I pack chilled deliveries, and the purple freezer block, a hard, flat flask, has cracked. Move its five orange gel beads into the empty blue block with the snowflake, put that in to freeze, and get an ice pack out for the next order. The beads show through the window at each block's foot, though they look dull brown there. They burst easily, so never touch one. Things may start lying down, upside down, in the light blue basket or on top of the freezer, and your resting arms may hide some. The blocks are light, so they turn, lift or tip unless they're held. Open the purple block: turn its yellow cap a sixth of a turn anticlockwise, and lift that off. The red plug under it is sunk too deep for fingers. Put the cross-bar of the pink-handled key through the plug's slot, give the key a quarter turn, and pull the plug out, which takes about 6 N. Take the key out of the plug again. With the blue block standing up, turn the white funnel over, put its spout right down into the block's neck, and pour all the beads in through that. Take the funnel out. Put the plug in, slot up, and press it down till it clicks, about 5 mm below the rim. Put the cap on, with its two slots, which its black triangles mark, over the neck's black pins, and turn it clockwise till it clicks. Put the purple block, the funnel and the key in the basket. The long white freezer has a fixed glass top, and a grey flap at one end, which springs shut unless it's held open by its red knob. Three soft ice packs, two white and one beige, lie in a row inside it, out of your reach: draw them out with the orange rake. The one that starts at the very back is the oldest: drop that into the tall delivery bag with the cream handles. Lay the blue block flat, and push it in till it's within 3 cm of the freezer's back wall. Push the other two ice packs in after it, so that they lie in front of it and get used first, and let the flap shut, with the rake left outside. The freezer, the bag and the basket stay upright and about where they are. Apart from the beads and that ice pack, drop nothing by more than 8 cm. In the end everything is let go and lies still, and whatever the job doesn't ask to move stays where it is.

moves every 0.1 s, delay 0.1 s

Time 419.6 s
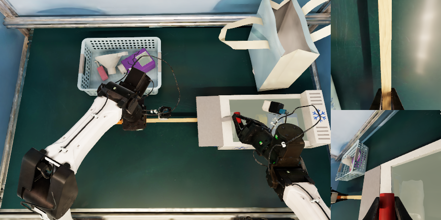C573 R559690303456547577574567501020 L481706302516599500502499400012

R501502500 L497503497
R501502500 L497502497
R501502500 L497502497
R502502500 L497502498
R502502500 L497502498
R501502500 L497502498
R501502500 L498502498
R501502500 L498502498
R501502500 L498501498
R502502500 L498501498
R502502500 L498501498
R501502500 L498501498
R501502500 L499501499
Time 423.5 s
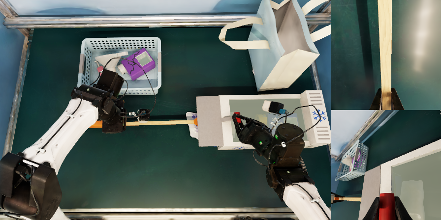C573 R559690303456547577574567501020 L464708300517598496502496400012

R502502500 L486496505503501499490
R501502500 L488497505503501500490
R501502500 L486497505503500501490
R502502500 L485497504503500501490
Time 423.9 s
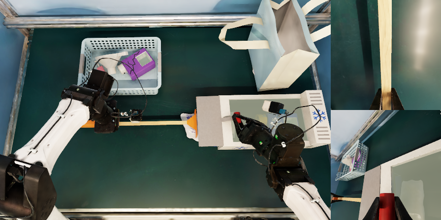C573 R559690303456547577574567501020 L459707300518598496501496400012

R502502500 L488498503503499502490
R501502500 L489498504503499503490
R501502500 L489498506503499504490
R502502500 L488499507503499505490
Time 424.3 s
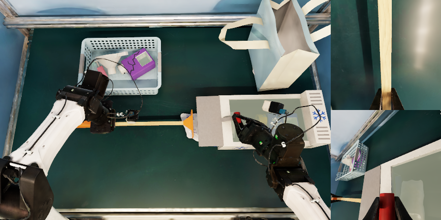C573 R559690303456547577574567501020 L456707300517598497501497400012

R502502500 L492499506502499506490
R501502500 L496498506502499506490
R501502500 L496498506502499507490
R501502500 L495498506502499508490
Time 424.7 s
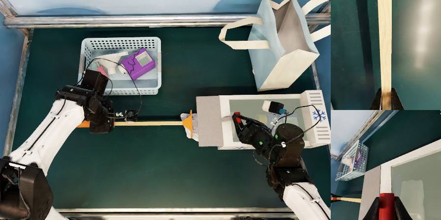C573 R559690303456547577574567501020 L455707300516599497501497400012

R502502500 L494498506502498508490
R502502500 L494499506501498507490
R501502500 L494500505501498507490
R501502500 L495500505501498506490
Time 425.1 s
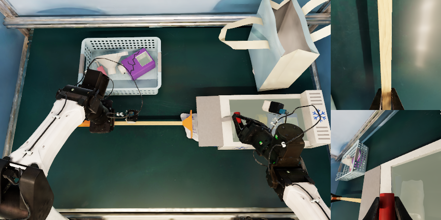C573 R559690303456547577574567501020 L455706300514599498500498400012

R502502500 L495501505501498505490
R502502500 L495503504501497504490
R501502500 L496503504500497503490
R501502500 L498504503
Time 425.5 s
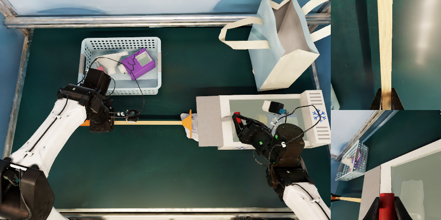C573 R559690303456547577574567501020 L455706301510599499500499400012

R502502500 L500504503
R501502500 L501503502
R501502500 L502501502
R502502500 L503500502
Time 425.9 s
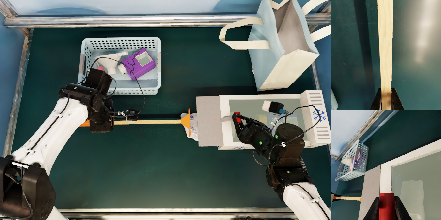C573 R559690303456547577574567501020 L454707301507600498502498400012

R502502500 L503499502
R501502500 L504499502
R501502500 L504499502501501497490
R501502500 L504499502
R501502500 L503499502
R502502500 L503499501
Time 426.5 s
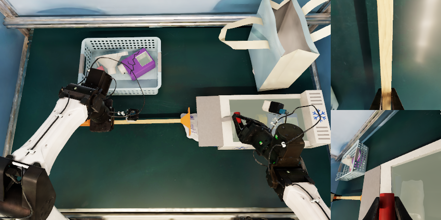C573 R559690303456547577574567501020 L454707301507600499502499400012

R502502500 L503500500
R501502500 L503500499
R501502500 L502500499
R502502500 L502500499
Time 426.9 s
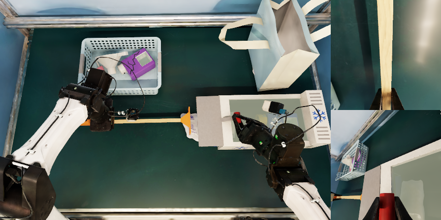C573 R559690303456547577574567501020 L454707302507600500502499400012

R502502500 L501500498
R501502500 L501500498
R501502500 L501500498
R502502500 L501500498
R502502500 L501500498
R501502500 L501500498
R501502500 L501500498
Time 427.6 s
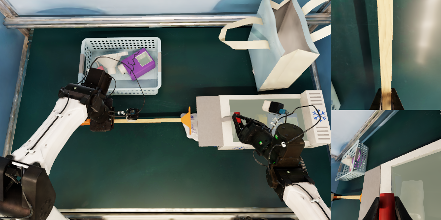C573 R559690303456547577574567501020 L454707302508600500502499400012

R502502500
R502502500
R501502500
R501502500 L499501498500501497490
R502502500 L499501498500501493490
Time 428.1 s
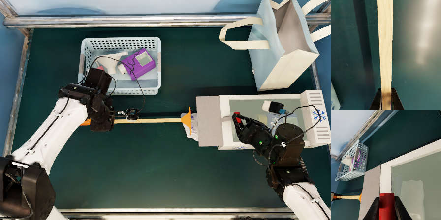C573 R559690303456547577574567501020 L454707302509600499502499400012

R502502500 L499501499501501491490
R502502500 L500497502502501491490
R502502500 L503493504503501495490
R501502500 L504491504502501499490
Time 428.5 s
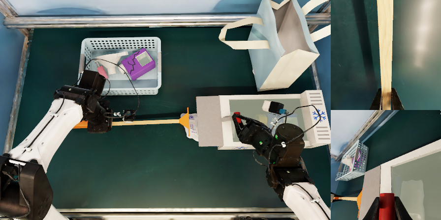C573 R559690303456547577574567501020 L453709300515599497502496400012

R501502500 L499492499502501499490
R501502500 L494492494501501498490
R501502500 L484493489
R501502500 L475492486
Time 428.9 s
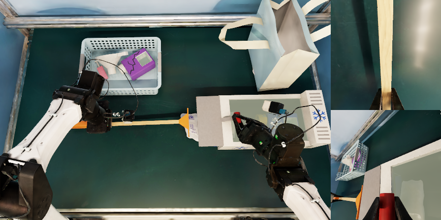C573 R559690303456547577574567501020 L452709299516599495501495400012

R502502500 L472489491504501500490
R502502500 L475488498505502502490
R502502500 L480488501506503503490
R501502500 L485491502505503503490
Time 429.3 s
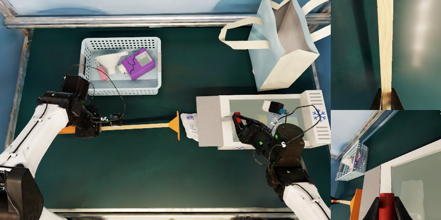C573 R559690303456547577574567501020 L443709296517598495502495400012

R501502500 L486492499504502505490
R502502500 L486492500503501506490
R502502500 L486492499503501507490
R501502500 L488492499503501506490
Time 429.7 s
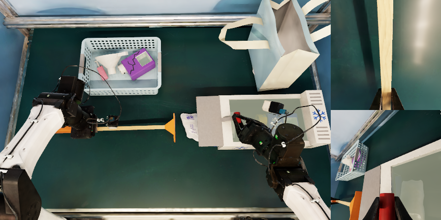C573 R559690303456547577574567501020 L440709296514599496501496400012

R501502500 L493492499503500508490
R501502500 L498492499503499509490
R502502500 L501492499502499510490
R502502500 L502491500502499511490
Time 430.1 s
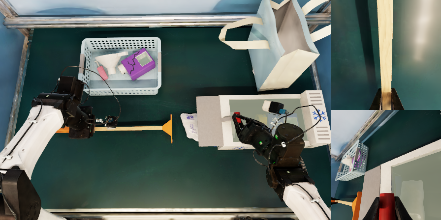C573 R559690303456547577574567501020 L438709296509600496501496400012

R502502500 L502491500502499510490
R502502500 L499491501502499509490
R502502500 L497491502502498507490
R501502500 L497491502502499506490
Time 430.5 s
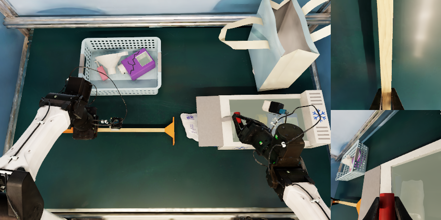C573 R559690303456547577574567501020 L440709295504600496501496400012

R501502500 L496490502503499505490
R502502500 L496490502503499505490
R501502500 L496491502503499505490
R501502500 L496493502502499504490
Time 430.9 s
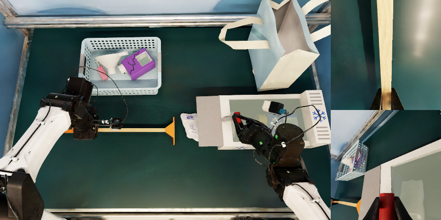C573 R559690303456547577574567501020 L440709295503600497501497400012

R502502500 L496496502501499503490
R502502500 L496498502
R501502500 L497499501
R501502500 L498500501
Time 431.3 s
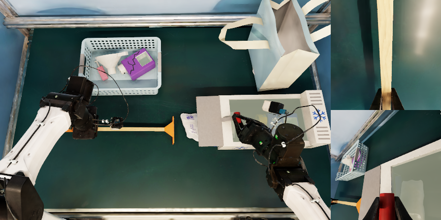C573 R559690303456547577574567501020 L439707295500600498501498400012

R502502500
R502502500 L502501501
R502502500 L505502502499500501490
R501502500 L511502504499500502490
R501502500 L516502506
R502502500 L523505506
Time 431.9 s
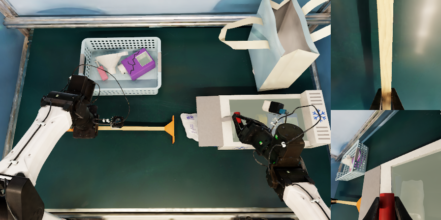C573 R559690303456547577574567501020 L440705296497600499501499400012

R502502500 L526509505497499499490
R501502500 L527511505496499498490
R501502500 L525511506497500497490
R501502500 L521511505497500497490
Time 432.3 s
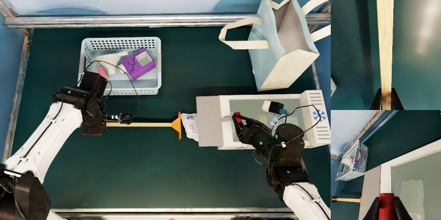C573 R559690303456547577574567501020 L446704299495600501502501400012

R502502500 L519510503497500497490
R502502500 L518510502496500496490
R501502500 L518509502496501496490
R501502500 L518510501496501496490
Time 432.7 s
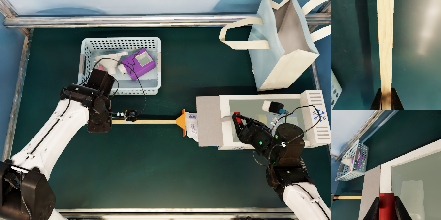C573 R559690303456547577574567501020 L450704301494600502503502400012

R502502500 L516510500496502496490
R502502500 L517510499496502495490
R501502500 L517510499496502494490
R501502500 L516510498496502494490
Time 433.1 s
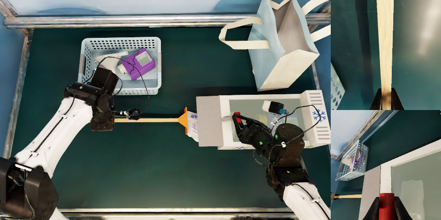C573 R559690303456547577574567501020 L452704302494600502503502400012

R502502500 L514510498495502494490
R501502500 L513510498495502495490
R501502500 L513510498496502495490
R502502500 L512510497496502494490
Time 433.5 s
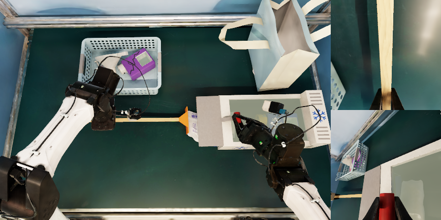C573 R559690303456547577574567501020 L452704303494600502503502400012

R502502500 L512511496496502494490
R502502500 L511510497496502495490
R501502500 L510508498497502496490
R501502500 L507504499499502497490
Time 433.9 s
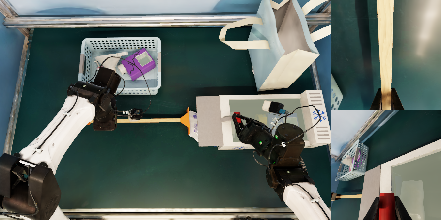C573 R559690303456547577574567501020 L454706302496600499503499400012

R502502500 L504501500
R502502500
R501502500
R502502500
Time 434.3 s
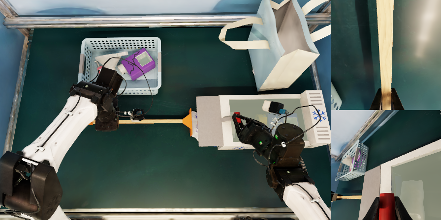C573 R559690303456547577574567501020 L455707302498600498502498400012

R501502500
R501502500
R501502500
R502502500 L500499501500499502490
R501502500 L500499502500499503490
R502502500 L506499505500499504490
R502502500 L511499508500499504490
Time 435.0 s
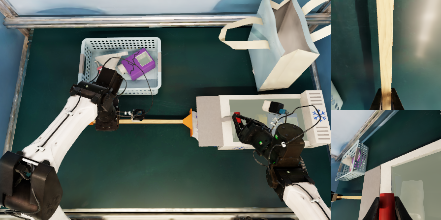C573 R559690303456547577574567501020 L456707302498600499501499400012

R501502500 L515499509499499504490
R501502500 L515499508499498504490
R502502500 L515499504499497504490
R502502500 L516499501499497503490
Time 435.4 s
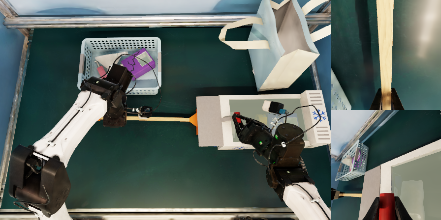C573 R559690303456547577574567501020 L462707305497600499499499400012

R502502500 L519499497498497502490
R501502500 L522499496498497500490
R501502500 L523499495498497500490
R501502500 L524498494498497499490
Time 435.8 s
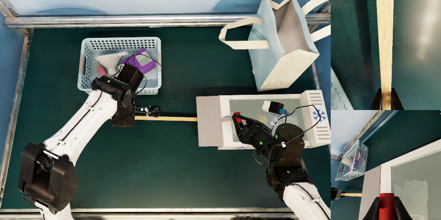C573 R559690303456547577574567501020 L469707305497600499499499400012

R502502500 L524499494498497499490
R502502500 L523499494498497499490
R501502500 L521499495498497499490
R501502500 L519500496498497500490
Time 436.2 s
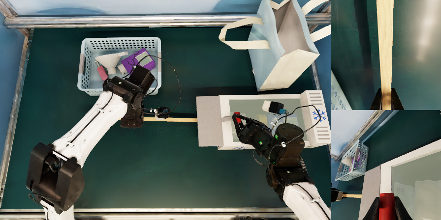C573 R559690303456547577574567501020 L476706304498600499499499400012

R502502500 L514500497498497500490
R501502500 L512500498498497500490
R502502500 L510500498499497500490
R501502500 L508499498499497500490
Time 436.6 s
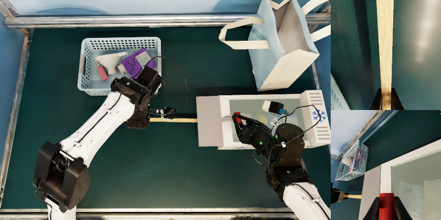C573 R559690303456547577574567501020 L481706304499600498499498400012

R501502500 L505499498
R502502500 L503500499
R502502500 L502500501
R501502500 L501500502500498501490
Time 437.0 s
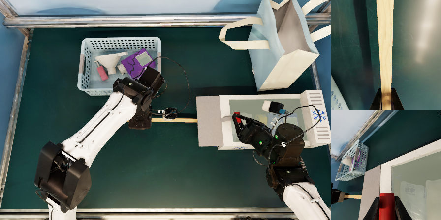C573 R559690303456547577574567501020 L482706303499600498500498400012

R501502500 L498500501
R502502500 L495500500500498500490
R502502500 L493500499
R501502500 L493500498
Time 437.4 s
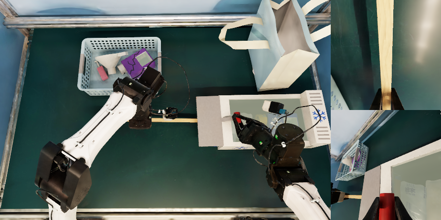C573 R559690303456547577574567501020 L482706303499600498500498400012

R501502500 L494499497
R502502500 L493497498
R502502500 L493496498
R501502500 L492496498
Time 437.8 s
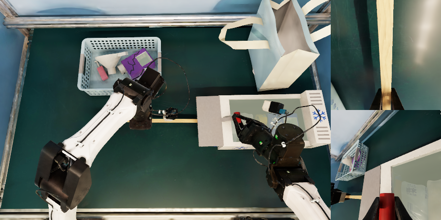C573 R559690303456547577574567501020 L482707303500600498500498400012

R501502500 L492496498
R502502500 L493495499
R502502500 L495494501
R501502500 L496493501
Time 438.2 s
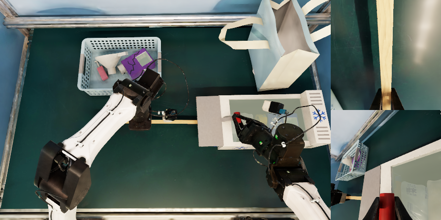C573 R559690303456547577574567501020 L482708302500600497500497400012

R501502500 L496494501
R502502500 L497496501
R501502500
R502502500
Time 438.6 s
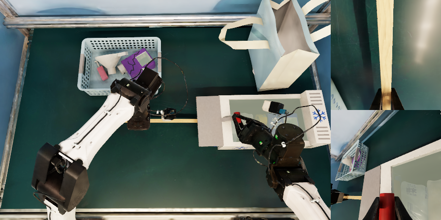C573 R559690303456547577574567501020 L481706303500600498501498400012

R502502500
R501502500
R501502500
R501502500
R502502500
R502502500
R501502500
R501502500 L496502500501500498490
R502502500 L491503499501500497490
R502502500 L476503498501500497490
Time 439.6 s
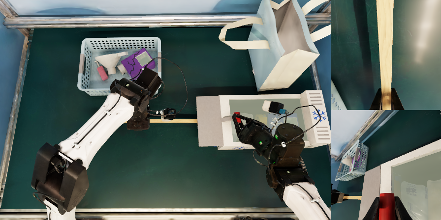C573 R559690303456547577574567501020 L480707302499600497501497400012

R502502500 L466499500503500496490
R501502500 L472496502503501496490
R501502500 L471496503504502496490
R502502500 L472497504504504496490
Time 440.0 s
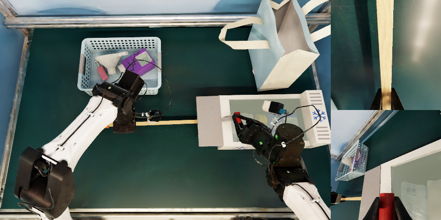C573 R559690303456547577574567501020 L468707300500600496505496400012

R502502500 L472500501503504497490
R501502500 L467500502503504497490
R502502500 L466501504503504496490
R501502500 L472501503503505496490
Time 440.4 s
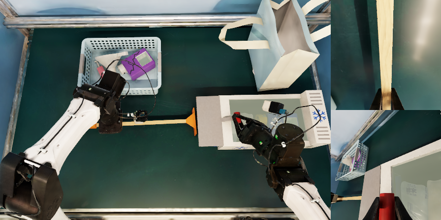C573 R559690303456547577574567501020 L457708300500600497506497400012

R501502500 L479507503503504495490
R501502500 L487513503503505493490
R501502500 L492522502502505491490
R502502500 L493527503501504490490
